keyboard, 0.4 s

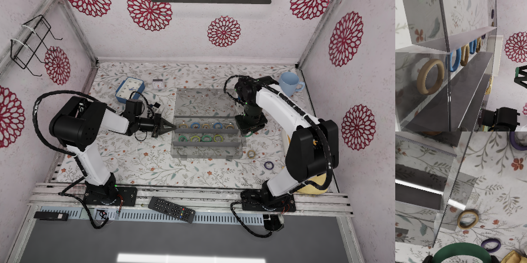R 197 707 409, 8 100 -4, 95 -7 30, 40. L -108 777 473, 94 33 8, 33 -95 2, 0. Camera 831, 0 86 50, 100 0 0

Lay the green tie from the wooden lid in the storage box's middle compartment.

R> a36 f29 w14 e7 l1 x10 L> r1 w1
